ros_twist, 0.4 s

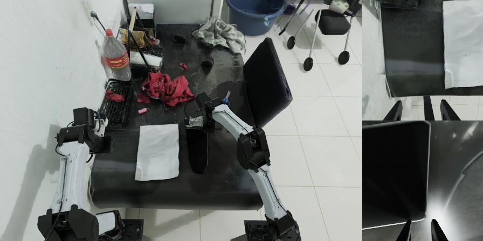R 465 -71 26, 15 1 -99, 98 -10 15, 25. L 274 349 209, 30 -1 -95, -1 -100 1, 49. Camera -88 39 976, 54 2 -84, 1 -100 -1

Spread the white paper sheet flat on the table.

right_twist: {linear: {x: -0.007, y: -0.001, z: 0.109}, angular: {x: 0.02, y: -0.05, z: -0.02}}
right_gripper: {position: 0.026}
left_twist: {linear: {x: 0.000, y: 0.000, z: 0.000}, angular: {x: 0.00, y: 0.00, z: 0.00}}
left_gripper: {position: 0.050}
